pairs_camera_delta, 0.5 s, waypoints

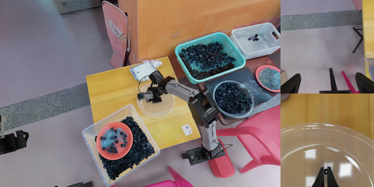R 50 45 1045, -45 45 77, -28 -89 36, 7. L -515 183 675, -12 -5 99, 97 -23 10, 92. Camera 966, 0 -39 -92

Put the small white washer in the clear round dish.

R: position x=+2 y=-1 z=-5 rotation rx=+0.0 ry=-0.7 rz=+0.5 grip=+22 | L: rotation rx=+0.1 ry=+0.0 rz=+0.0
